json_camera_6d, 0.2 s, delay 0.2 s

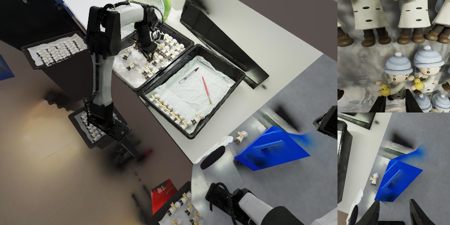R 422 36 429, 23 2 97, 85 49 -22, 43. L -106 -298 874, 8 53 84, 71 56 -42, 27. Camera 715, 0 -43 -90
{"right": {"position": [0.422, 0.036, 0.429], "rotation": [0.477, -0.874, -0.092, 0.847, 0.486, -0.216], "gripper": 0.043}, "left": {"position": [-0.106, -0.298, 0.874], "rotation": [0.697, -0.637, 0.329, 0.712, 0.561, -0.423], "gripper": 0.027}}

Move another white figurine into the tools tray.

{"right": {"position": [0.422, 0.036, 0.429], "rotation": [0.477, -0.874, -0.094, 0.847, 0.485, -0.216], "gripper": 0.042}, "left": {"position": [-0.108, -0.311, 0.802], "rotation": [0.664, -0.645, 0.378, 0.745, 0.530, -0.405], "gripper": 0.027}}
